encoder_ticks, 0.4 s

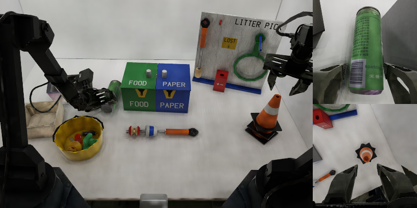R joints -17 -16 36 -3 55 14, 296 -380 219, 22 -11 -97, -48 -88 -1, 47. L joints -4 31 40 -137 30 124, 435 194 28, 61 -36 -71, -7 -91 41, 65. Camera -257 -6 697, 72 1 -70, 1 -100 0
1853,1861,2456,2014,2676,2206,47,2005,2399,2502,484,2386,3461,65

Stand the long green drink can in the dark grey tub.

1853,1861,2456,2014,2676,2206,48,2001,2403,2494,479,2384,3462,60
